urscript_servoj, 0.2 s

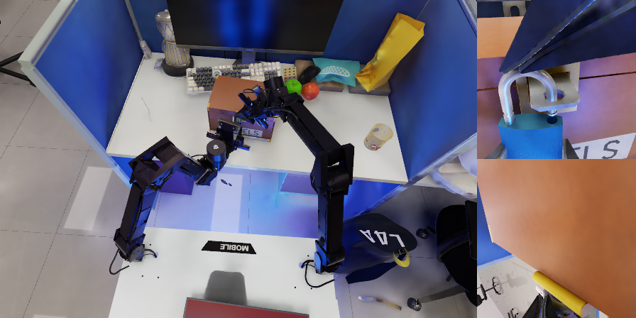R joints 23 122 108 -35 -38 53, 468 2 164, 23 75 -62, -18 -59 -79, 0. L joints -41 126 56 64 -21 0, 463 8 98, 94 -31 -10, -31 -95 0, 37. Camera -118 -21 908, 48 1 -88, 6 -100 2
servoj([0.4044, 2.1219, 1.8762, -0.6085, -0.6577, 0.9254]) # right
rq_move(255) # right
servoj([-0.7070, 2.1930, 0.9790, 1.1113, -0.3721, 0.0003]) # left
rq_move(146) # left

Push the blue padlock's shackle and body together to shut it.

servoj([0.4034, 2.1322, 1.8516, -0.5977, -0.6344, 0.9276]) # right
servoj([-0.7099, 2.1791, 0.9847, 1.1367, -0.3740, 0.0028]) # left
rq_move(178) # left
